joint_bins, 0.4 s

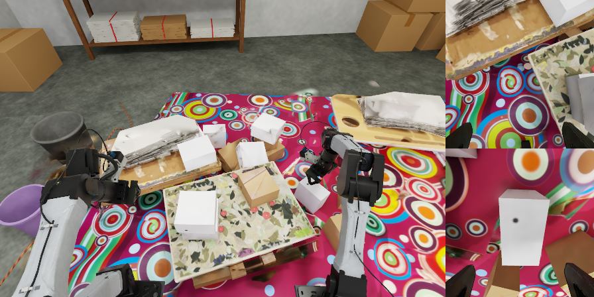R joints -10 141 113 -61 -1 -50, 469 -390 203, 3 1 -100, 65 -76 1, 91. L joints 13 58 59 -61 11 14, 245 335 423, 53 -6 -85, -8 -100 3, 92. Camera -128 1 1026, 68 3 -73, 3 -100 -2

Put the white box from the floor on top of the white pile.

127 136 128 135 129 128 255 128 126 127 130 117 111 255
